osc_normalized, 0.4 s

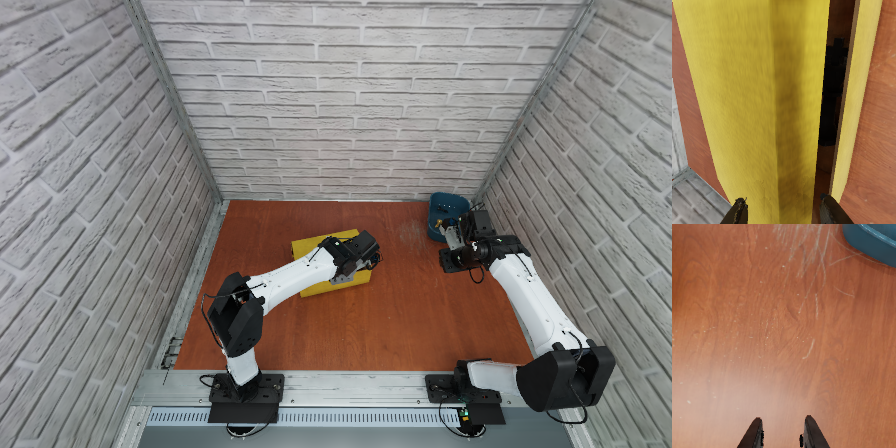R 300 -271 205, 41 7 -91, 18 -98 1, 25. L 312 59 166, 54 13 -83, -81 -19 -56, 39. Camera -124 64 901, 63 -1 -78, 0 -100 1

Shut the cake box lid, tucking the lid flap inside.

[0.000, 0.000, 0.000, 0.000, 0.000, 0.000, 0.47, 0.024, 0.004, -0.029, -0.018, 0.026, -0.009, 0.19]
